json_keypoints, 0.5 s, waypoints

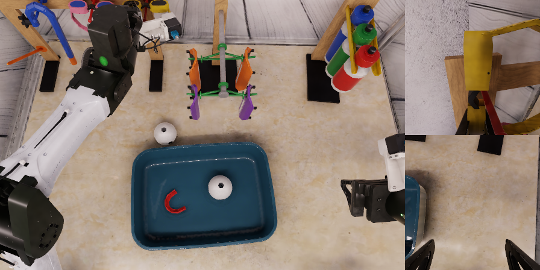R 252 -329 218, 52 6 -85, 10 -100 -1, 87. L 632 169 269, 98 3 -22, -22 0 -98, 16. Camera 154 -4 754, 34 1 -94, 2 -100 0
{"right": {"points": [189.8, -336.1, 320.4, 246.7, -275.8, 218.4, 256.9, -382.5, 217.4]}, "left": {"points": [515.3, 164.5, 294.9, 628.5, 168.7, 251.6, 636.2, 168.6, 286.6]}}

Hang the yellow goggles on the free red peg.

{"right": {"points": [189.7, -336.3, 320.4, 246.5, -275.6, 218.4, 256.9, -382.9, 217.3]}, "left": {"points": [516.4, 163.5, 288.4, 631.6, 167.5, 253.6, 635.8, 167.5, 273.2]}}
